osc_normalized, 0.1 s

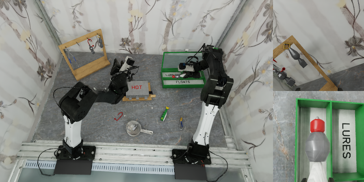R 474 -309 107, 11 50 -86, 98 7 16, 24. L 471 106 217, 98 20 7, 20 -78 -59, 40. Camera -149 -6 903, 53 0 -85, 3 -100 1

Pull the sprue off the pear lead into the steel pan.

[0.002, 0.000, -0.006, -0.002, 0.005, 0.004, 1.00, 0.059, 0.045, 0.001, -0.089, -0.036, 0.053, 0.15]
